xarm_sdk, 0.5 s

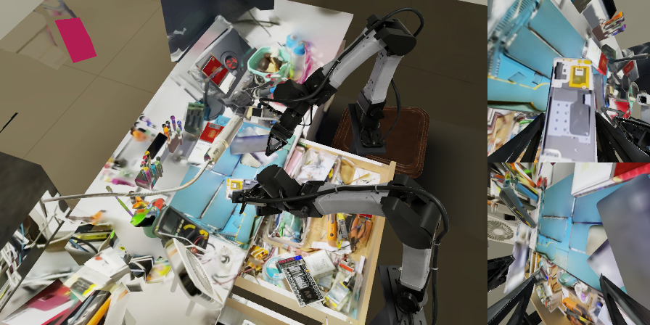R 353 -139 93, 54 50 -68, -14 -74 -65, 90. L 394 25 107, 44 -58 -68, 0 -76 65, 69. Camera 428 667 1140, 1 -59 -81, -100 -1 0
right.set_servo_cartesian([353.3, -139.5, 93.4, -136.2, -19.2, -28.4])
right.set_gripper_position(836)
left.set_servo_cartesian([394.4, 24.8, 106.5, 136.6, -19.9, 17.6])
left.set_gripper_position(638)

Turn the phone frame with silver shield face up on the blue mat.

right.set_servo_cartesian([371.0, -202.9, 87.2, -168.9, -42.7, -2.9])
right.set_gripper_position(850)
left.set_servo_cartesian([446.5, 64.1, 77.1, 168.4, -39.3, -8.8])
left.set_gripper_position(539)
